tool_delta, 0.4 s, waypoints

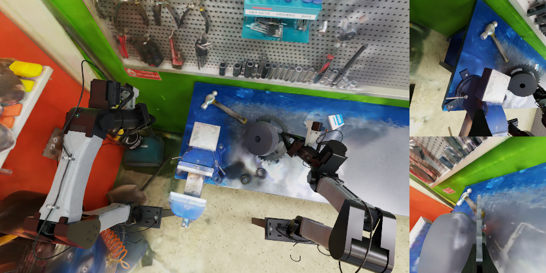R 279 767 275, -57 29 77, 70 66 27, 6. L -199 626 286, 47 81 35, 82 -54 16, 0. Camera 890, -4 94 33, 100 4 0

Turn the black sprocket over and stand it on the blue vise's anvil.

R529465498512505492494 L496502487498502504500
